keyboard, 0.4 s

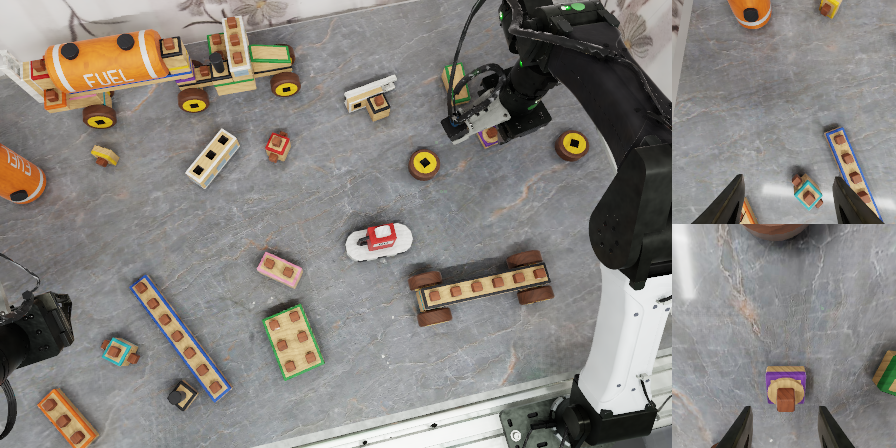R 267 716 364, 1 100 0, -39 0 92, 47. L -373 604 53, -16 87 47, 95 0 32, 65. Camera 759, 0 96 27, 100 0 0

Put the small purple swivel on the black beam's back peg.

R> a1 f13 s1
